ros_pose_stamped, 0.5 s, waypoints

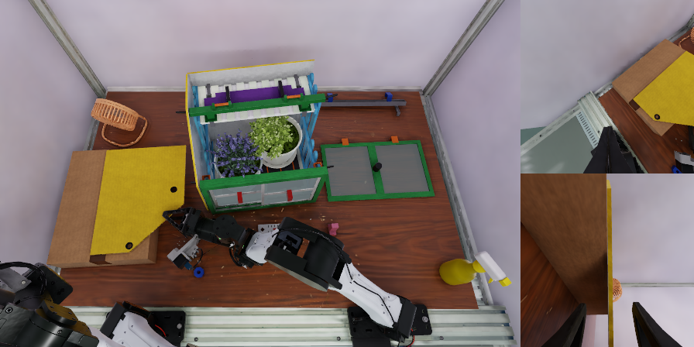R 261 254 69, 31 95 1, 0 -1 100, 51. L 66 413 318, 35 64 -69, 78 -60 -16, 0. Camera 9 11 875, 42 0 -91, -2 -100 -1
right_pose: {position: {x: 0.2610, y: 0.2537, z: 0.0692}, orientation: {x: 0.113, y: 0.696, z: 0.700, w: 0.112}}
right_gripper: {position: 0.0514}
left_pose: {position: {x: 0.0658, y: 0.4130, z: 0.3179}, orientation: {x: -0.837, y: -0.377, z: -0.318, w: 0.237}}
left_gripper: {position: 0.0000}

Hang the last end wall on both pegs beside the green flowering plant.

right_pose: {position: {x: 0.2677, y: 0.2761, z: 0.0727}, orientation: {x: 0.114, y: 0.692, z: 0.704, w: 0.116}}
right_gripper: {position: 0.0523}
left_pose: {position: {x: 0.0658, y: 0.4130, z: 0.3177}, orientation: {x: -0.837, y: -0.377, z: -0.318, w: 0.237}}
